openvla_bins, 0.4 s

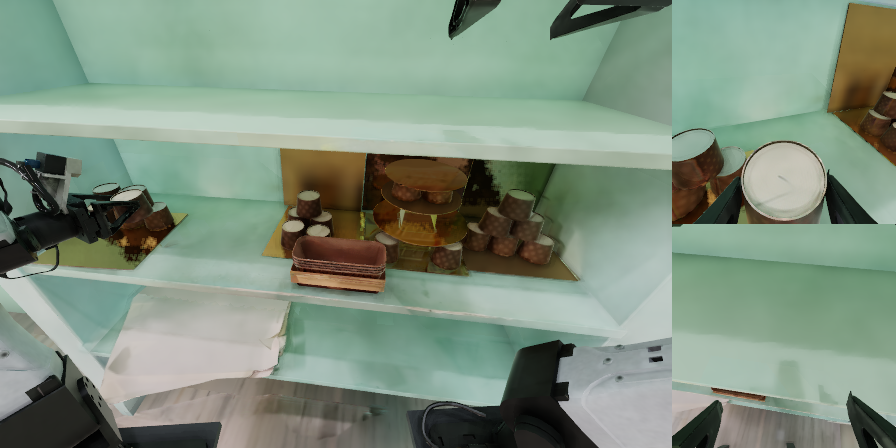R 155 -178 240, -4 -1 100, 100 -2 4, 92. L -418 -41 534, 45 -42 79, 89 23 -39, 56. Camera 402, 2 -83 -56

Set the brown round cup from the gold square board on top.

128 128 128 128 128 128 255 98 125 125 123 113 117 152
